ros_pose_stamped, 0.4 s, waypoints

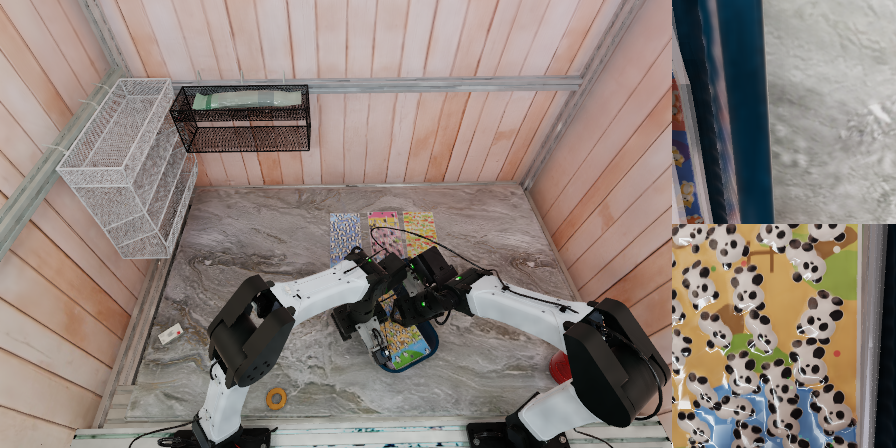R 263 -94 64, 18 39 -90, 39 -87 -30, 45. L 229 14 62, -2 2 -100, -42 91 3, 64. Camera -108 68 874, 63 -1 -78, -2 -100 -1
right_pose: {position: {x: 0.2627, y: -0.0940, z: 0.0640}, orientation: {x: -0.959, y: -0.177, z: -0.129, w: 0.180}}
right_gripper: {position: 0.0453}
left_pose: {position: {x: 0.2290, y: 0.0144, z: 0.0621}, orientation: {x: 0.214, y: -0.977, z: -0.014, w: 0.005}}
left_gripper: {position: 0.0643}

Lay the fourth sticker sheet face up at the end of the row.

right_pose: {position: {x: 0.2591, y: -0.0926, z: 0.0674}, orientation: {x: -0.957, y: -0.182, z: -0.121, w: 0.190}}
right_gripper: {position: 0.0449}
left_pose: {position: {x: 0.2298, y: 0.0140, z: 0.0614}, orientation: {x: 0.213, y: -0.977, z: -0.006, w: -0.002}}
left_gripper: {position: 0.0741}
